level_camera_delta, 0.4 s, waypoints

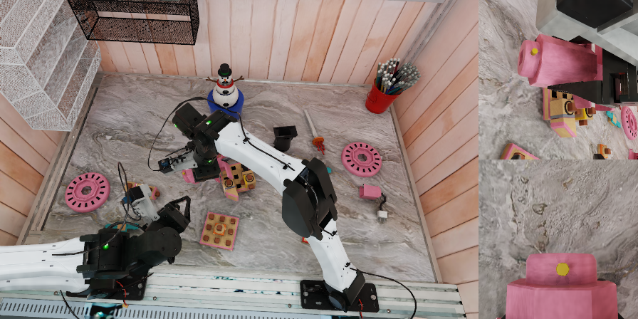R -101 742 395, -26 96 9, -31 -17 94, 60. L -132 694 272, 32 43 84, 65 -75 14, 43. Camera 853, 2 86 50, 100 -2 0

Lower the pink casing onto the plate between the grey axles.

R505522499499500509488 L500500500500500500499
